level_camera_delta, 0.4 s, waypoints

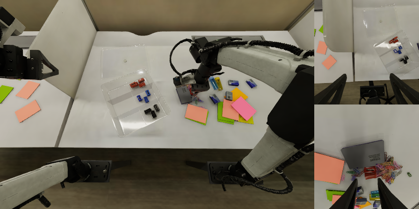R 180 496 309, -2 100 5, -6 -5 100, 44. L -340 257 222, 3 89 46, 100 -1 -4, 94. Camera 554, -1 91 41, 100 1 0

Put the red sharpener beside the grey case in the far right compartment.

R515538511491477497501 L500500500500500500500
